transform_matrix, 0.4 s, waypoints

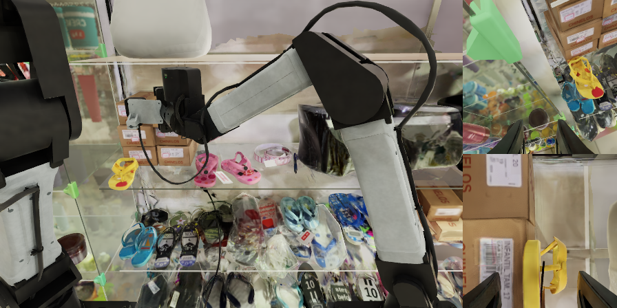R 393 171 194, 91 42 0, 1 0 100, 55. L 198 380 284, 80 -2 -60, -24 -93 -28, 25. Camera -250 -3 336, 91 1 -41, 0 -100 -1
right matrix: -0.416 0.007 0.910 0.393 0.910 -0.004 0.416 0.171 0.006 1.000 -0.005 0.194; gripper: 0.055
left matrix: 0.551 -0.239 0.800 0.198 -0.369 -0.929 -0.024 0.380 0.749 -0.282 -0.600 0.284; gripper: 0.025

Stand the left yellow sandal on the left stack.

right matrix: -0.426 0.008 0.905 0.341 0.905 -0.003 0.426 0.166 0.006 1.000 -0.006 0.187; gripper: 0.056
left matrix: 0.551 -0.239 0.799 0.198 -0.369 -0.929 -0.023 0.380 0.748 -0.282 -0.600 0.284; gripper: 0.024
